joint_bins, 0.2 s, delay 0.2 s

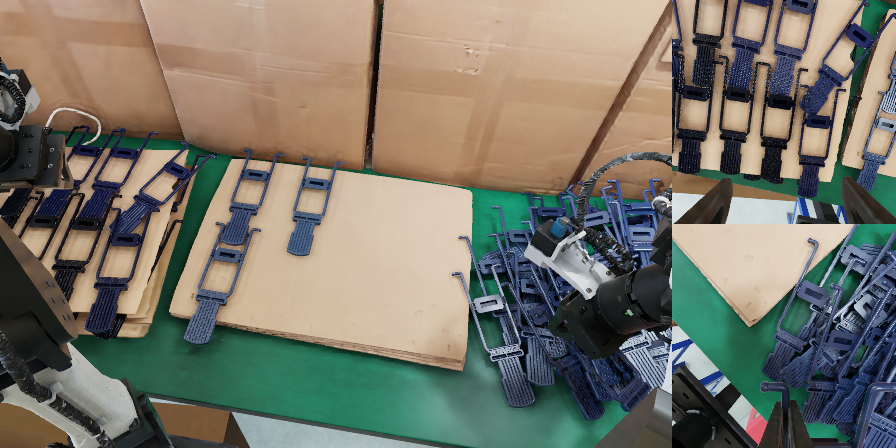R joints -24 73 61 -77 -21 -69, 208 -256 149, 16 32 -93, 73 -68 -11, 4. L joints 41 88 92 -77 9 26, 261 422 230, 32 7 -94, 23 -97 1, 76. Camera -111 -32 728, 59 10 -80, 16 -99 0

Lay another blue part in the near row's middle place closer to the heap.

175 136 129 150 146 199 0 128 128 128 128 128 128 207
